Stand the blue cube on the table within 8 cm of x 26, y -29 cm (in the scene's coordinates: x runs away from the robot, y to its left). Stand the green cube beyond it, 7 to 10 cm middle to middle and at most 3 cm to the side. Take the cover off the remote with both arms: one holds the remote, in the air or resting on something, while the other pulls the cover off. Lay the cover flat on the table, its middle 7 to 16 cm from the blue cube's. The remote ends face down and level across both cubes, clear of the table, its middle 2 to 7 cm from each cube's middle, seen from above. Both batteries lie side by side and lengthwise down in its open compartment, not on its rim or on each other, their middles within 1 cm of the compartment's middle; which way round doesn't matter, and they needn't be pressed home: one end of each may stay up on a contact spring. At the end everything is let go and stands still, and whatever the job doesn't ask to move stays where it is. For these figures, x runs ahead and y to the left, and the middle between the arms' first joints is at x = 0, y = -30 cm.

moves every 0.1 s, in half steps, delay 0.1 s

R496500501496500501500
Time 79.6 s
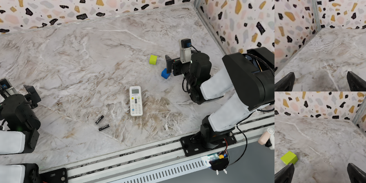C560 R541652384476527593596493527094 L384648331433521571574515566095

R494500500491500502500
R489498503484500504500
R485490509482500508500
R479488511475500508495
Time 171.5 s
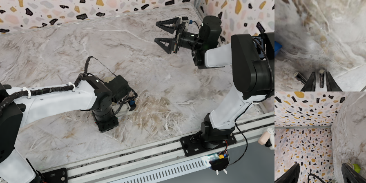C560 R516625386407501537501600499074 L471671311499600500545501411020

hold
hold
L502500500502496500495
L502500500502498500495
L502500500502498500491
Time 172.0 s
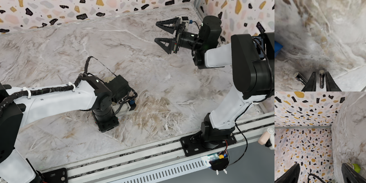C560 R516625386407501537501600499074 L471671311499600500546501411017

L500500500501498502492
L500500500501500502494
L500500500501500502495
L500500500501500502495
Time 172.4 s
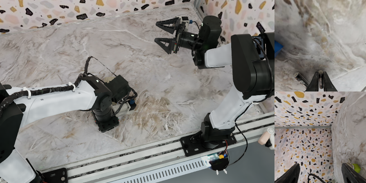C560 R516625386407501537501600499074 L471671311499600500546501411010

L500500500501500502495
L500480500502500500505
L500460500
L500424500
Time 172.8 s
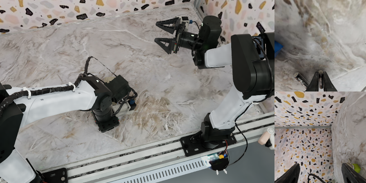C560 R516625386407501537501600499074 L471671311499600500546501411009

L503390503
L507372506
L500374500
L490420491
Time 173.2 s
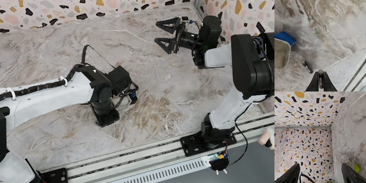C560 R516625386407501537501600499074 L473659312500600501546501411010

L486460488
L486488488
L493496494
L495500497
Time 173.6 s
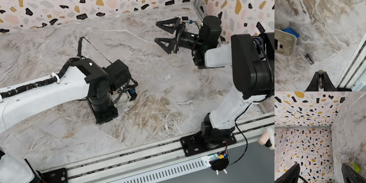C560 R516625386407501537501600499074 L472654312499600500546501411010

L496498499
L500494502
L501490504
L501490502
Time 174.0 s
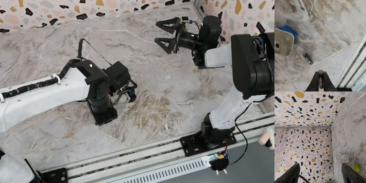C560 R516625386407501537501600499074 L471655311498600499546500411010

L501490502
L501490502
L501490502
L501490502
L500490502
L501490502
L501490502
L501490502
L501490502
L501488511506490500500
L501486521509480498500
L501482535513466497500
L504478550516456496500
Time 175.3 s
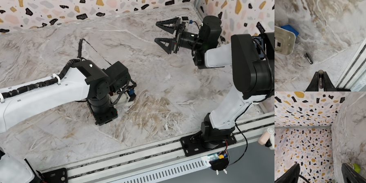C560 R516625386407501537501600499074 L471655311497600500550501414010

L505474561518450494500
L504476567520446495500
L502482565517444496500
L503488563517444496500
